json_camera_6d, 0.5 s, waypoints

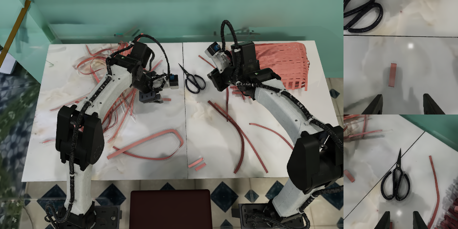R 147 -146 853, -42 -21 88, 77 -59 22, 27. L -44 -72 892, 47 30 83, 4 93 -36, 47. Camera 888, 0 -36 -93
{"right": {"position": [0.147, -0.146, 0.853], "rotation": [-0.479, -0.776, -0.411, 0.773, -0.594, 0.221], "gripper": 0.027}, "left": {"position": [-0.044, -0.072, 0.892], "rotation": [0.880, -0.204, -0.429, 0.041, 0.932, -0.360], "gripper": 0.047}}

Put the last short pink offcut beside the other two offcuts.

{"right": {"position": [0.166, -0.132, 0.837], "rotation": [-0.494, -0.769, -0.406, 0.752, -0.613, 0.244], "gripper": 0.027}, "left": {"position": [-0.033, -0.085, 0.906], "rotation": [0.875, -0.142, -0.463, -0.048, 0.926, -0.375], "gripper": 0.047}}
